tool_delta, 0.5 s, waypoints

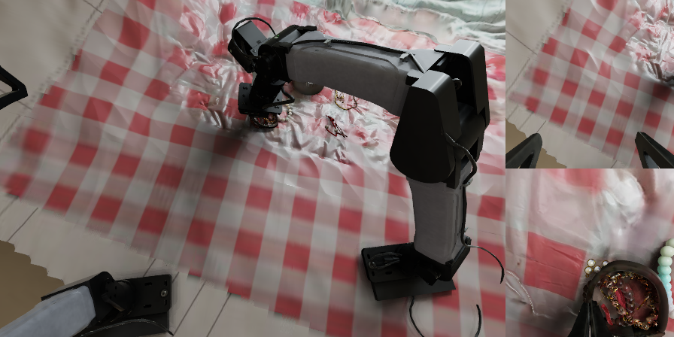R 26 528 342, -15 98 16, 99 15 1, 3. L -320 239 175, -5 87 48, 99 -2 13, 92. Camera 554, 4 94 33, 100 -4 0

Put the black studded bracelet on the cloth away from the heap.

R504495465506506501497 L500500500
